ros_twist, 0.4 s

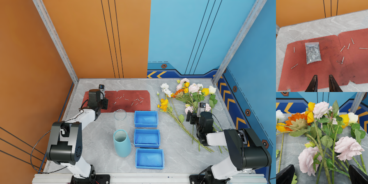R 380 -314 84, 90 -14 -41, -13 -99 6, 94. L 453 294 123, 79 2 -62, -8 -99 -14, 20. Camera -121 55 900, 63 1 -77, 0 -100 -1

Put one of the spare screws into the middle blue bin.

right_twist: {linear: {x: 0.000, y: 0.000, z: 0.000}, angular: {x: 0.00, y: 0.00, z: 0.00}}
right_gripper: {position: 0.094}
left_twist: {linear: {x: 0.105, y: -0.076, z: -0.016}, angular: {x: 0.12, y: 0.78, z: -0.48}}
left_gripper: {position: 0.020}
